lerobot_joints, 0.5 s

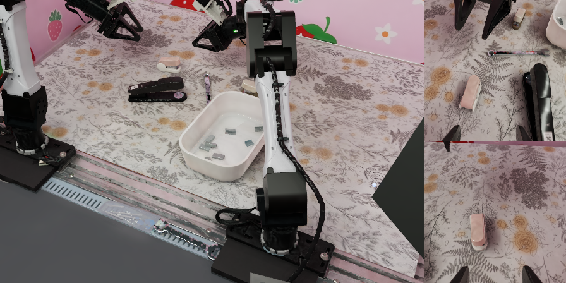R joints 30 150 131 -34 -51 -46, 465 106 104, -5 87 -49, 100 6 0, 47. L joints 11 101 69 -45 52 69, 368 245 141, 30 -75 -59, -91 -41 6, 49. Camera -535 -444 795, 65 34 -69, 45 -89 -2
{"right_j1.pos": 29.7, "right_j2.pos": 149.8, "right_j3.pos": 131.3, "right_j4.pos": -34.3, "right_j5.pos": -51.5, "right_j6.pos": -45.8, "right_grip.pos": 49, "left_j1.pos": 10.9, "left_j2.pos": 101.1, "left_j3.pos": 68.9, "left_j4.pos": -44.6, "left_j5.pos": 52.3, "left_j6.pos": 69.3, "left_grip.pos": 52}

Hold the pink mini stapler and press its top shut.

{"right_j1.pos": 29.7, "right_j2.pos": 150.1, "right_j3.pos": 130.3, "right_j4.pos": -33.9, "right_j5.pos": -51.5, "right_j6.pos": -45.7, "right_grip.pos": 50, "left_j1.pos": 10.9, "left_j2.pos": 101.1, "left_j3.pos": 68.9, "left_j4.pos": -44.6, "left_j5.pos": 52.3, "left_j6.pos": 69.3, "left_grip.pos": 52}
